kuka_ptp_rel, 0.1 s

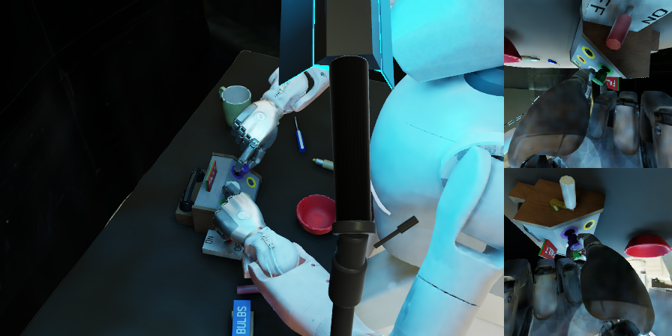R joints 90 -37 -30 83 -120 -32 10, 467 -25 96, 23 39 -89, -42 -79 -46, 23, tips -40 -86 196, -37 -115 196, -20 -80 96, 0 -81 91, 19 -87 80. L joints 21 -47 41 98 -138 -25 -6, 450 84 95, 49 -56 -67, 77 -8 63, 23, tips -40 84 196, -40 118 197, -19 77 100, 2 78 95, 21 84 84. Camera 150 739 984, 25 -63 -73, -93 -36 0

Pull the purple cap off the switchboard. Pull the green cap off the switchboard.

R: PTP_REL {A1 0.10, A2 -0.07, A3 0.01, A4 0.19, A5 -0.01, A6 0.11, A7 -0.09}
R: GRIP(10.5)
L: PTP_REL {A1 -0.01, A2 -0.10, A3 0.02, A4 0.06, A5 0.05, A6 0.04, A7 0.02}
L: GRIP(9.7)
